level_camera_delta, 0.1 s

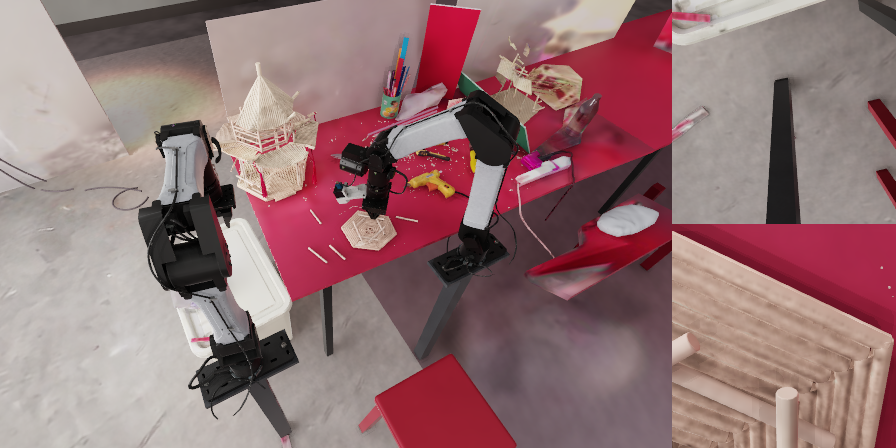R 105 802 673, -1 100 0, 22 0 98, 4. L -269 660 527, 0 100 -1, 97 0 24, 32. Camera 836, 0 78 62, 100 0 0

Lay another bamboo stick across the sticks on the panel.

R500500500500500500496 L500500500500500500501
